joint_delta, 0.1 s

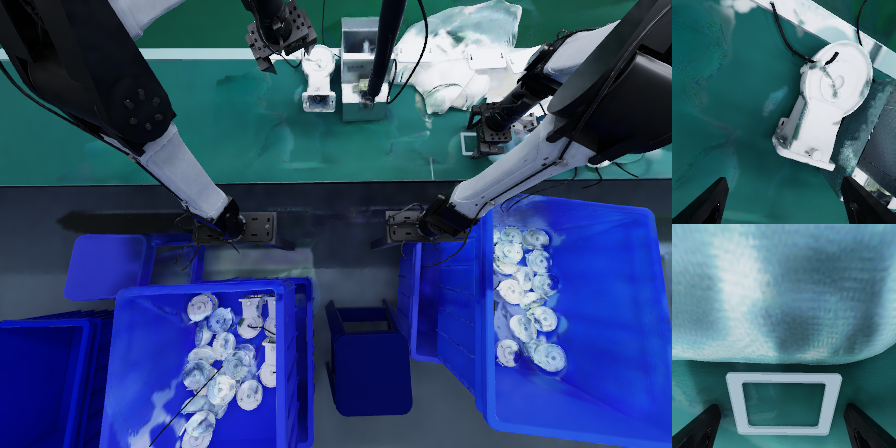R joints -33 101 56 -44 0 57, 242 -405 397, 1 0 -100, -100 0 -1, 90. L joints -25 104 89 -60 -3 -48, 367 89 535, 27 -7 -96, 37 -91 17, 83. Camera -90 -5 961, 17 -1 -98, -1 -100 1

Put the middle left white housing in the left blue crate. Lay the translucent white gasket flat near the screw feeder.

R497507498501496500501 L480572610485520576501
